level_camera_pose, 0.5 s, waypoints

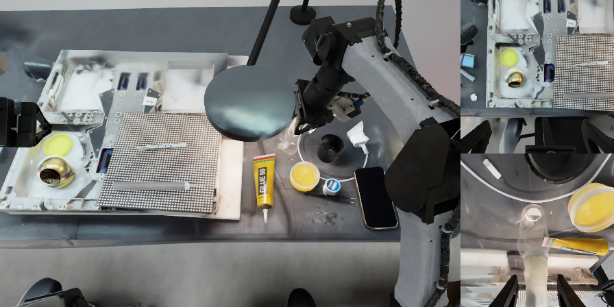R 143 587 408, -28 96 -4, 7 -2 -100, 40. L -350 402 277, -1 88 47, 100 2 -1, 93. Camera 710, -2 87 49, 100 2 0
R536647352472596496507498400040 L413600319499588547600502499093

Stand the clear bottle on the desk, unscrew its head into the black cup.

R536645352472596499506500400040
